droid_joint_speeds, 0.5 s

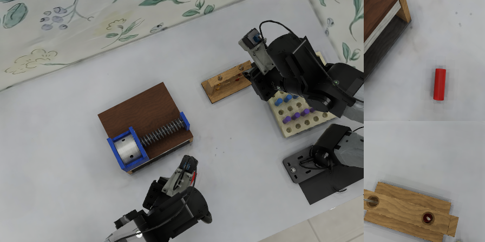R joints 23 54 38 -35 3 4, 252 -210 127, 60 20 -78, 31 -95 0, 28. L joints -82 64 37 -36 -16 -27, 84 59 89, 34 -41 -85, -77 -63 -1, 38. Camera 44 70 899, 21 -10 -97, -43 -90 0

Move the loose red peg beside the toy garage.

[0.00, 0.00, 0.00, 0.00, 0.01, 0.00, 0.70, -0.08, 0.14, -0.12, 0.27, -0.02, -0.03, 0.66]
